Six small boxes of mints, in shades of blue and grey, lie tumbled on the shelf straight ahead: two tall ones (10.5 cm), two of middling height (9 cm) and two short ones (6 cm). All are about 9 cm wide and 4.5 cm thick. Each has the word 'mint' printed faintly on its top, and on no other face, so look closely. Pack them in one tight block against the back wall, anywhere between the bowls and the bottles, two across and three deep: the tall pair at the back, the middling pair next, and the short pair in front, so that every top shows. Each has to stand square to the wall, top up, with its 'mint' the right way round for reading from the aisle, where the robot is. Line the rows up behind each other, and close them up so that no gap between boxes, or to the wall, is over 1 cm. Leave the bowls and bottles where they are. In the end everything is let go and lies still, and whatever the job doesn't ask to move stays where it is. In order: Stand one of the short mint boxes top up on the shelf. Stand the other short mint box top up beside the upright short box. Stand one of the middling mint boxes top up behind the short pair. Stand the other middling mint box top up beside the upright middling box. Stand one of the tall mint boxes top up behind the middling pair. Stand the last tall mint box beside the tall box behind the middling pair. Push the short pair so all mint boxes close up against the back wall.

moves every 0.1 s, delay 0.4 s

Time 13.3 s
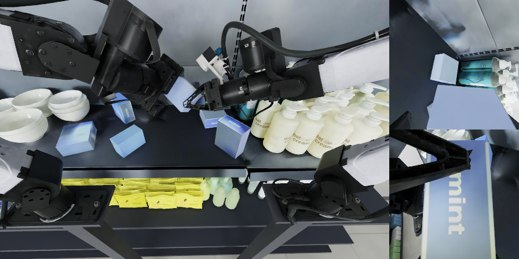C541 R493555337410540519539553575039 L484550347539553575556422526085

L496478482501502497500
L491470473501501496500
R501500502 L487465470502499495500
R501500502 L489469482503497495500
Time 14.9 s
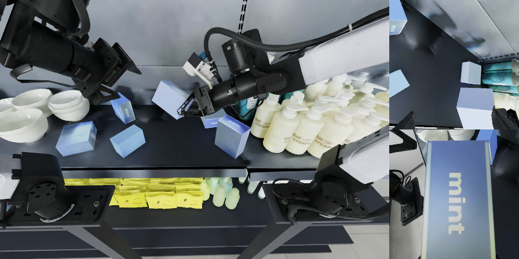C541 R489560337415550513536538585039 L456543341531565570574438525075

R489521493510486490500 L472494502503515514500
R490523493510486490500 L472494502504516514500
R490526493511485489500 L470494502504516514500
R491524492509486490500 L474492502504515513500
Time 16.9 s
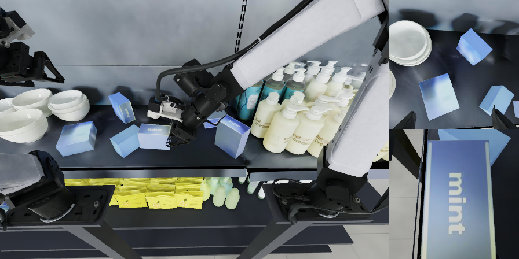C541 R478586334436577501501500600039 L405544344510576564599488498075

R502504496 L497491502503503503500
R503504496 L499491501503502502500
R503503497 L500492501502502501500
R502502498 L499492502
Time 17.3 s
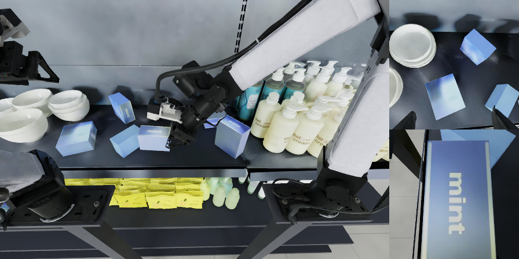C541 R478587334437577500501500600039 L403543344509576565600491496075

L499492502
L500493501
L501497500
hold
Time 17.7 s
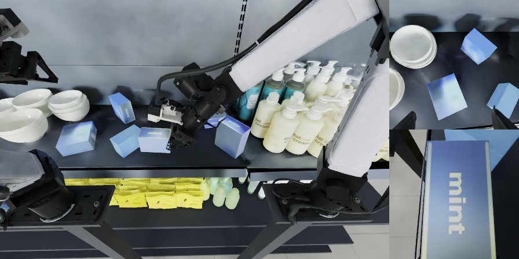C541 R478588333437578499500502600039 L402542344509576565600493494075

hold
hold
R503504501501500497500
R507508502501500494500
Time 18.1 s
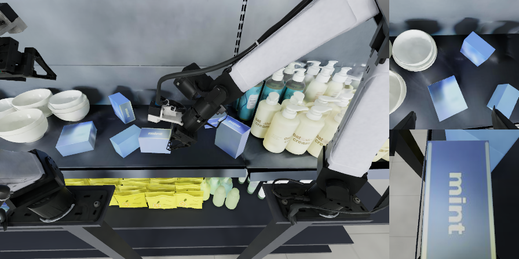C541 R478588333437578498500502600039 L403541345510575566600493493075

R507509502501500494500
R505509504502500495500
R503508505503500496500
R504509505503500496500
R504509505502501496500
R503509504502501497500
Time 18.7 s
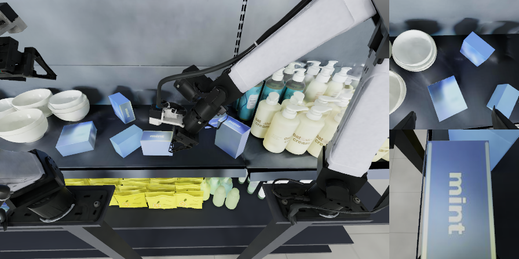C541 R480590332440580497499503600039 L403541345510575566600493493075

R503510504502501498500
R502509504
R503507503
R502505504
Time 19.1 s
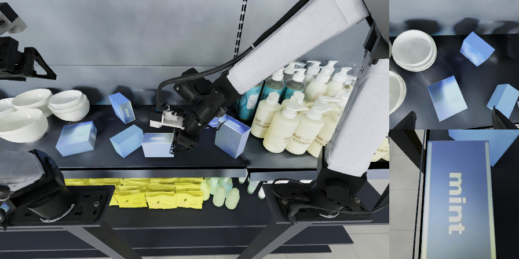C541 R481592332442581497499502600039 L403541345510575566600493493075

R502504504
R502503504
R502503504
R502503504
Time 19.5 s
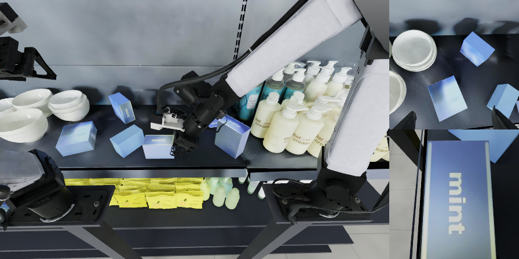C541 R481594332442581498499502600039 L403541345510575566600493493075

R502503503
R501502503
R501501502
hold
hold
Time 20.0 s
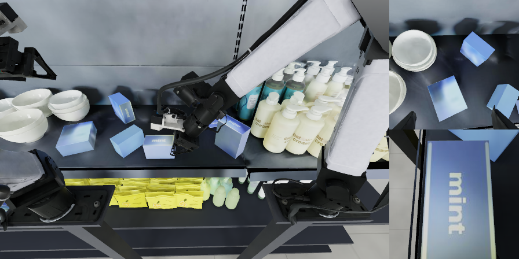C541 R481594333442582498499501600039 L403541345510575566600493493075

hold
R500499500500500500533
R500499500500500500533
R500499500500500500517
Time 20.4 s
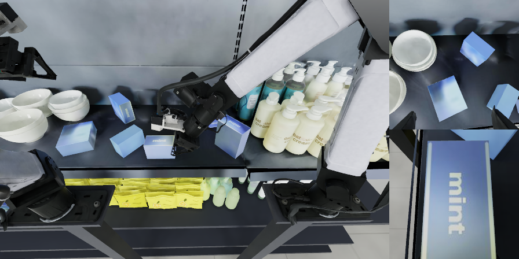C541 R481595333443582499499500600039 L403541345510575566600493493075

hold
hold
hold
R508490503500501500500
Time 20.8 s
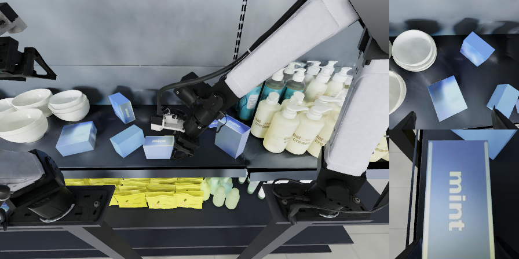C541 R481595333443582499499500600071 L403541345510575566600493493075

R516480506500502501500
R521468505
R523459504501501503500
R524459504502501503500 L506507502495503501500
R526462507502501504500 L513513504491506502500
R523467509502501504500 L515516505488508503500
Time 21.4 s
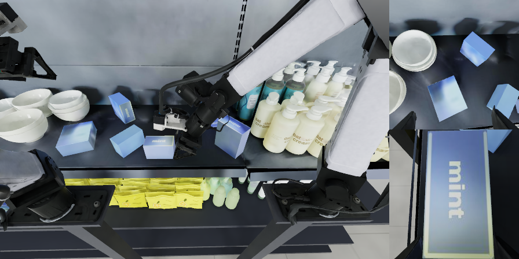C541 R485591334444583500501501600071 L403541345510575566600493493075

R524470513502503505500 L515516504487507504500
R525472516503505505500 L514513504487506505500
R528471519503507506500 L515513504487506505500
R521479512502505505500 L509508503491504505500
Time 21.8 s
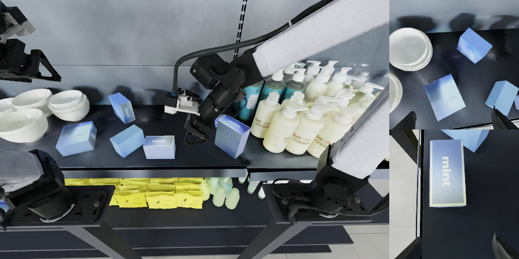C541 R494580337443582503504499600071 L406544346513579560599493487075

R522481511502505505500 L510509503491504505500
R525481512502506505500 L513510504490505506500
R530477516503508505500 L517512505488507506500
R522481511502505504500 L511509503491504505500
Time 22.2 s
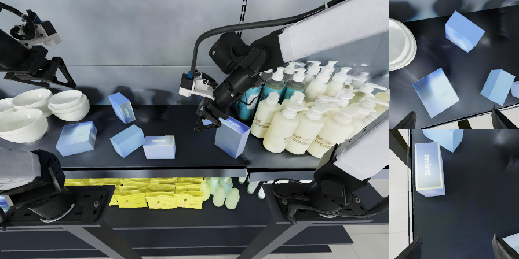C541 R502571344439579512513495599071 L412548347516587547598493479075

R522482510502505505500 L511510503491504506500
R524479512502506506500 L515511503491505507500
R528472515504508507500 L519514505489506507500
R520477509503505505500 L513511503491504506500
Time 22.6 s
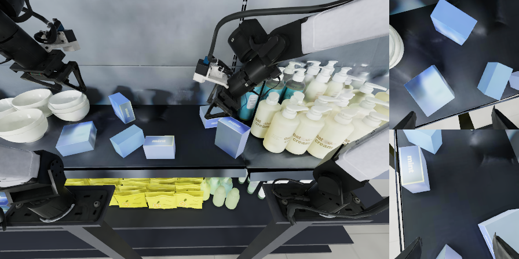C541 R510565350438576520522492597071 L417552348516592535596494472075

R520476509504505506500 L513512503492504506500
R524473511504507507500 L516514503491505507500
R530467514505509508500 L521518504489506508500
R520472508504506506500 L514514503492504507500
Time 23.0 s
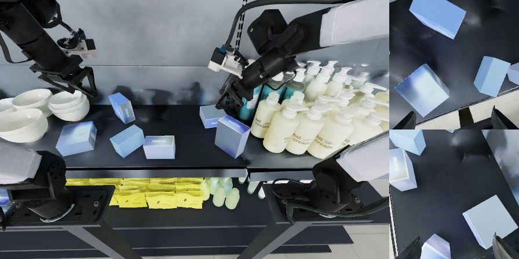C541 R519560355437573528531491594071 L423555349513596523594496465075

R520472506505507507500 L515514502492504507500
R525470506505509508500 L518515502491505508500
R534468506505512508500 L523519503489507509500
R536472503503513508500 L526521502488508510500
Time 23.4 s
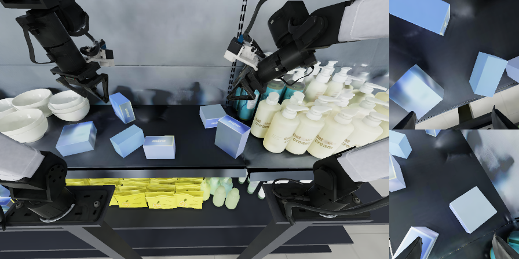C541 R528555359438569536542490590071 L429560350509599512591496458075

R537475501502515508500 L528519503488508511500
R530478500502513507500 L525516502490507510500
R531483499500514507500 L526516503490507510500
R535489499498516506500 L529516502488508511500
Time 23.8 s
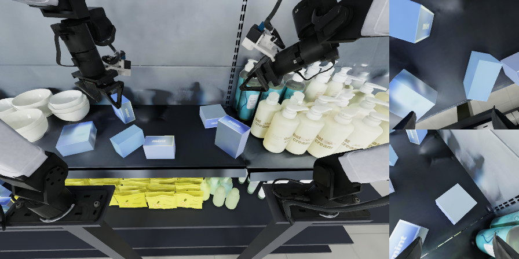C541 R539549362440564548555489583071 L437566351503600499587497451075

R529491499497514505500 L525514502491507510500
R529493498496515504500 L517519495491506510500
R534494497495517503500 L510522488490506511500
R527491498498514503500 L507519489492505509500
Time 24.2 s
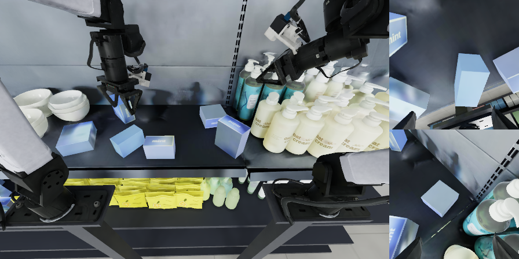C541 R550545363446561558567490573071 L445570352494599487583498444075

R529489496498516502500 L503512493496503506500
R534490492496519501500 L500504497499502504500
R539490486494523501500 L499502498500501503500
R538489483494523500500 L499502498500501503500
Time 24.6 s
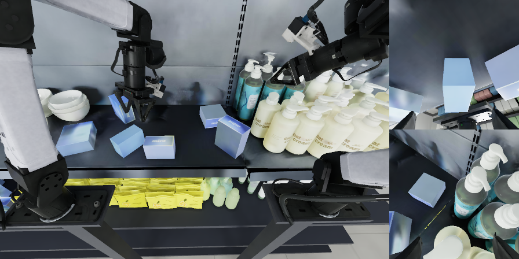C541 R562546362456564563580497559071 L452577349483595474579497438075

R526488488497516500500 L499502498500502503500
R522487488498515500500 L499502498500502503500
R520488485497515501500 L500502498
R520487484497516500500 L500502498
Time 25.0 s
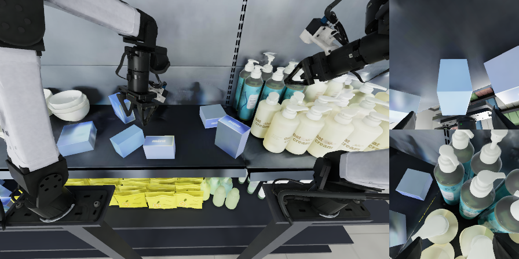C541 R573547357468569565591504541071 L452578349482595474579498438075

R514487490500512500500 L499502499
R512488492500510500500
R511489491499510501500
R511488491499509500500
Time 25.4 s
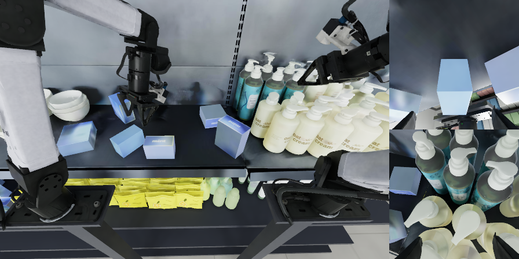C541 R580546352477573565596506527071 L452578349480595474578500437075

R510488493500509500500
R509488493500508500500
R508489493500508500500
R508489493500508500500
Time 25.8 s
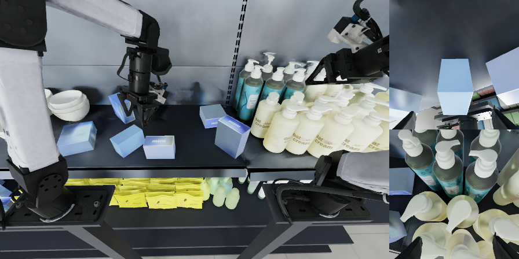C541 R583545349482574564598508518071 L452578349479594474578500437075

R507489494500507500500
R505490496501505500500
R503491498501503499500
R502492498501503499500
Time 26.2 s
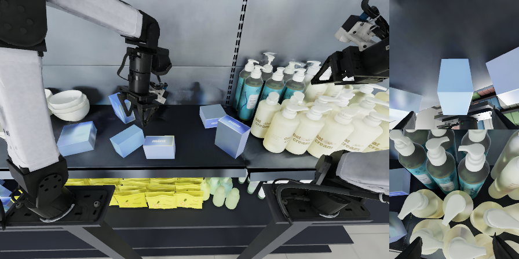C541 R585544347486576564599509512071 L452578349479594474578500437075

R502492498
R501492498
R501493499
R501496499
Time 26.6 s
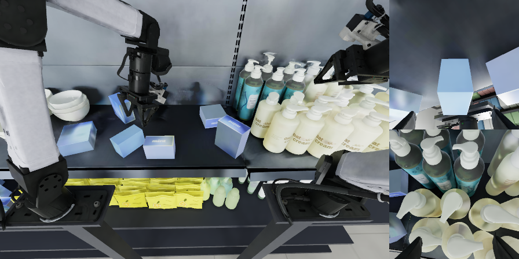C541 R586543347487576564599509509071 L452578349479594474578500437075

hold
hold
hold
L497511493
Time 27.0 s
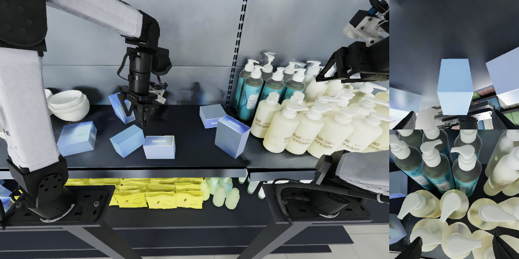C541 R586541346489575565599508508071 L452578349479594474578500437075

L493521487498500501500
L492525486
L493523491
L495519494
L495516495
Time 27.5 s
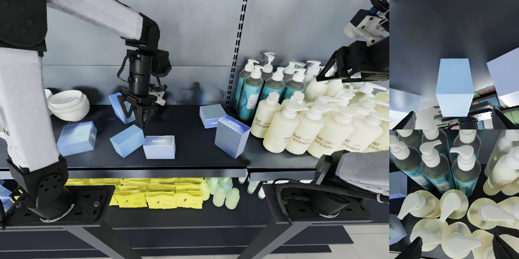C541 R586541346489575565599508507071 L451581347478594473578500437075

L497508498
L498502500
L500499503502499499460
L500499503502499499460
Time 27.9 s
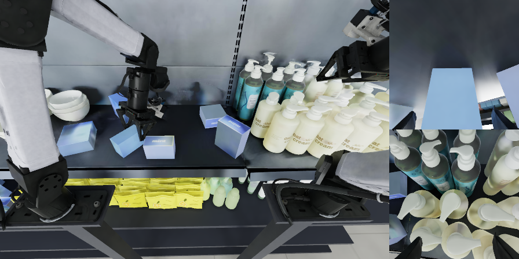C541 R586541346489575565599508507071 L448590343477593471578499437075

L500498504502499499482
L500498503502499499492
L501498503502500499492
L501498502502500499492
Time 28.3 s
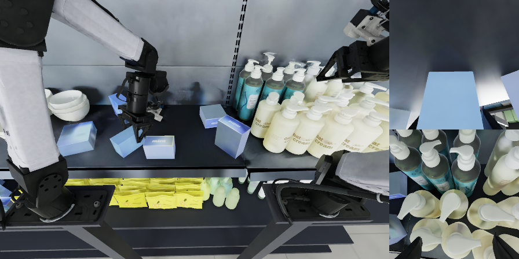C541 R586541346489575565599508507071 L448591342477593471578500437044

L504484505503501497490
L507469508505502496490
L508470510505502495490
L513473516511505490490
L516478515514508486490
R492499509504492500500 L519480515516510483490
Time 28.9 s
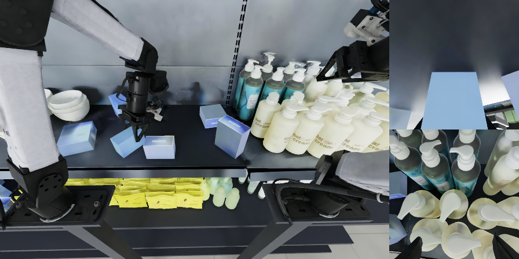C541 R586541346489575565599508507071 L447589342477593471578500437044

R484499518507485499500 L518483511515511483490
R477498525509479499500 L518488507513513484490
R470501526509476500500 L519490506512513484490
R468504526508475501500 L520489505513514484490
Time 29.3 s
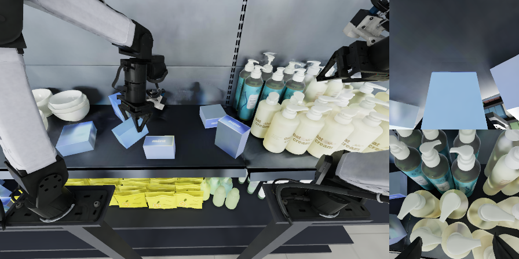C541 R586541346489575565599508507071 L451583347485597483575500434044

R467507525507474501500 L520488505513514484490
R465508524507474501500 L520487505513514484490
R464509524507473501500 L521488505514515483490
R462510524507473501500 L521488505514515483490
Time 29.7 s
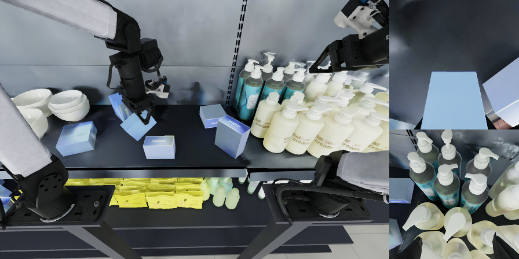C541 R581536355479566572596500528071 L457579353505600505567500426044

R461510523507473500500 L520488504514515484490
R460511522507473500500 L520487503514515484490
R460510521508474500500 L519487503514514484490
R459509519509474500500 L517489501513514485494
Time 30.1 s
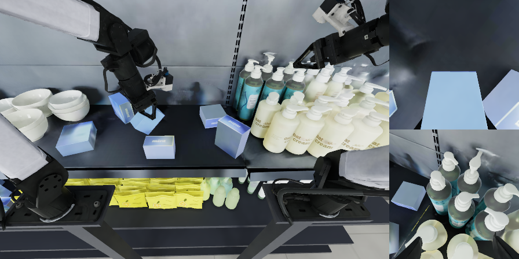C541 R572536365462560571586494551071 L463577356524595521558503419044

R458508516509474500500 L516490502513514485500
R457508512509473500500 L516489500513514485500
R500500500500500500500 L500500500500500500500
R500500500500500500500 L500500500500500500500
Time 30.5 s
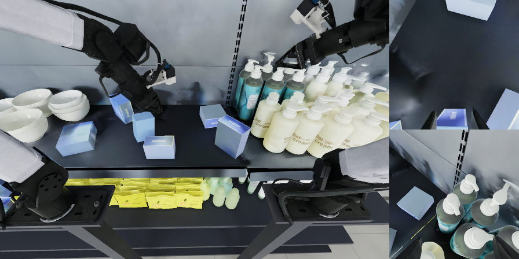C541 R561537374446554565570487570071 L470573359543584534548510413034

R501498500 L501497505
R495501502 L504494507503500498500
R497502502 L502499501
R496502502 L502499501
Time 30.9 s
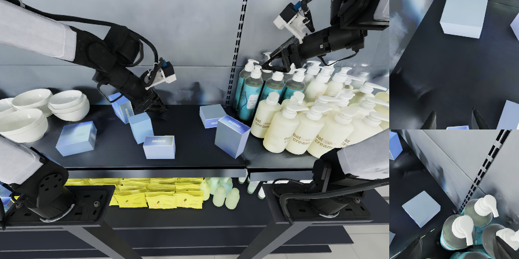C541 R556540376438552559560484578071 L472572359552578536543513411034

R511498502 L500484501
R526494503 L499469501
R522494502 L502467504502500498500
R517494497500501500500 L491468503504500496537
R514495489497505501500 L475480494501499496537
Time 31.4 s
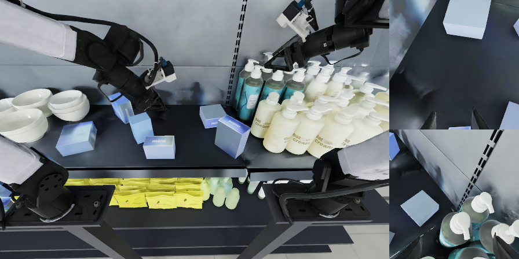C541 R557539376439552560561484577071 L472571360551577537544514411034

R518494487496509501500 L469484491499499496517
R517493485496511501500 L469492486499501495500
R516495484495512501500 L468503480497502496500
R515499484494514502500 L468508477496502496500
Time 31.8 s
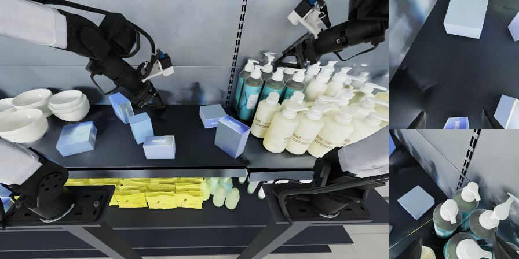C541 R565538375442555560565487575071 L468565359550579536546511412071

R515503484493514502500 L470508477497502496500
R514508482491515503500 L471510476498502495500
R514513481490515503500 L473512475498502495500
R515518478488518504500 L483518480499502495500
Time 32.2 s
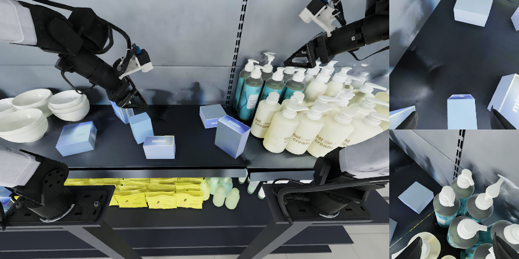C541 R571536370449557564573490567071 L455564354550578536551507414071

R516520474487521505500 L493524487500503495500
R517521472486523505500 L500517492500503495500
R518521472487523504500 L503507495500503496500
R513519481489517504500 L504500498501502497500
